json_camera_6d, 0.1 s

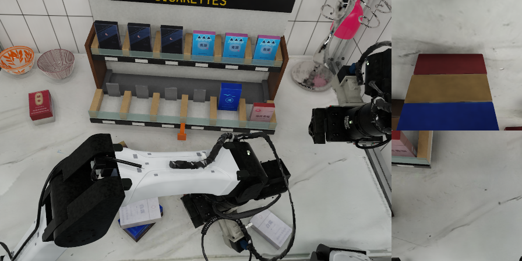R 288 -2 669, -6 12 99, 100 0 6, 84. L 26 163 719, -24 33 91, -85 38 -36, 84. Camera 742, 5 -59 -80
{"right": {"position": [0.288, -0.002, 0.669], "rotation": [-0.010, -0.993, 0.115, 0.998, -0.003, 0.062], "gripper": 0.084}, "left": {"position": [0.026, 0.163, 0.719], "rotation": [0.460, 0.868, -0.188, -0.854, 0.375, -0.359], "gripper": 0.084}}

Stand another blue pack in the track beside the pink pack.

{"right": {"position": [0.288, -0.002, 0.669], "rotation": [-0.011, -0.993, 0.115, 0.998, -0.004, 0.063], "gripper": 0.084}, "left": {"position": [0.030, 0.161, 0.718], "rotation": [0.470, 0.862, -0.191, -0.856, 0.392, -0.337], "gripper": 0.084}}
